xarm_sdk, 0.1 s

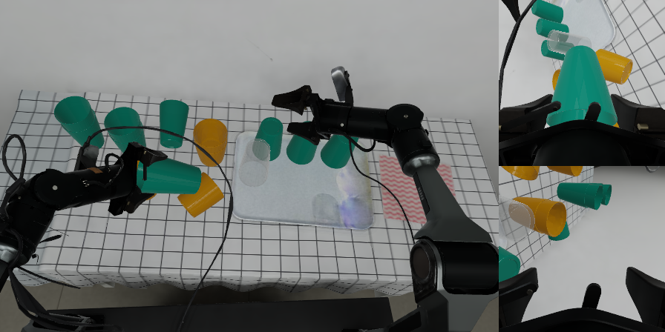R 423 -95 267, 32 86 -40, -4 44 90, 99. L 291 167 214, 52 -51 -69, -63 31 -71, 78. Camera 5 10 838, 45 -5 -89, 4 -100 8
right.set_servo_cartesian([423.3, -94.9, 266.8, 114.2, 10.0, 164.0])
right.set_gripper_position(846)
left.set_servo_cartesian([290.6, 167.4, 214.3, -134.1, -9.1, -125.5])
left.set_gripper_position(667)

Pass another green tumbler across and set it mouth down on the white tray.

right.set_servo_cartesian([409.6, -94.0, 277.1, 110.6, 2.0, 160.9])
right.set_gripper_position(850)
left.set_servo_cartesian([310.8, 138.9, 239.9, -126.5, -13.3, -127.0])
left.set_gripper_position(317)
